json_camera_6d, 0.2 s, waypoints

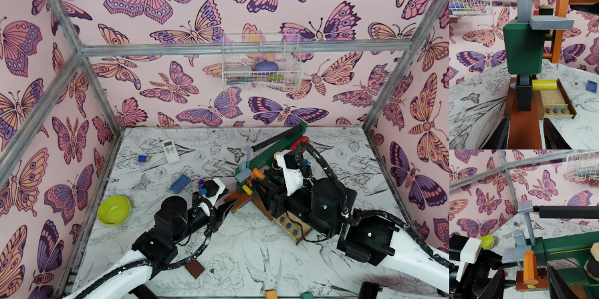R 91 71 629, -66 -42 62, 75 -35 55, 43. L 12 132 722, 77 -38 51, 63 60 -50, 38. Camera 880, -2 -64 -77
{"right": {"position": [0.091, 0.071, 0.629], "rotation": [0.014, -0.834, -0.551, 0.753, -0.354, 0.554], "gripper": 0.043}, "left": {"position": [0.012, 0.132, 0.722], "rotation": [0.111, -0.705, -0.700, 0.629, 0.595, -0.500], "gripper": 0.038}}

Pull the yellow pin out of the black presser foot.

{"right": {"position": [0.118, 0.086, 0.614], "rotation": [0.090, -0.869, -0.486, 0.728, -0.275, 0.628], "gripper": 0.044}, "left": {"position": [0.022, 0.124, 0.727], "rotation": [0.104, -0.702, -0.705, 0.635, 0.592, -0.496], "gripper": 0.037}}
